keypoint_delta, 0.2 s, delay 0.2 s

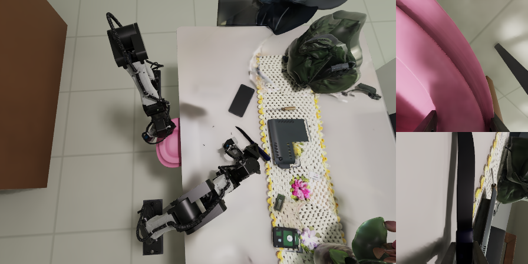R 254 874 159, 55 44 71, 27 -90 34, 17. L -155 954 261, 8 99 -12, -71 14 69, 51. Camera 897, 0 97 25, 100 0 0

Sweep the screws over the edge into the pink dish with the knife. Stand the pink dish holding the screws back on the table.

R494492496521484494513514481 L500496497525495461469503512
